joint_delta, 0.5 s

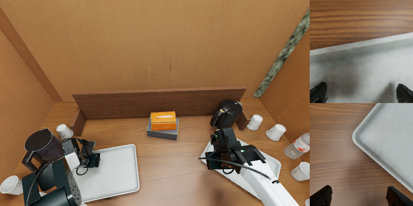R joints 8 62 50 -60 2 7, 220 -227 152, 32 0 -95, 1 -100 1, 54. L joints 30 94 41 -14 12 29, 299 379 25, 44 0 -90, -2 -100 -1, 69. Camera -43 31 820, 69 0 -73, -2 -100 -2

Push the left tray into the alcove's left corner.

R500500500500500500499 L401443429601474374501
